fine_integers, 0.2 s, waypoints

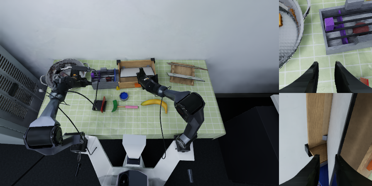R 407 -42 132, 75 35 -56, -55 -16 -82, 17. L 327 288 183, 56 -7 -83, -12 -99 0, 20. Camera -142 -29 938, 46 -2 -89, 0 -100 2
40711,-4193,13181,-18263,12821,-5884,1750,32737,28794,18259,29643,-1805,9085,2009

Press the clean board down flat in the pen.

41592,-3541,15386,-21549,9241,-4996,1790,32712,28750,18313,29625,-1793,9064,1956
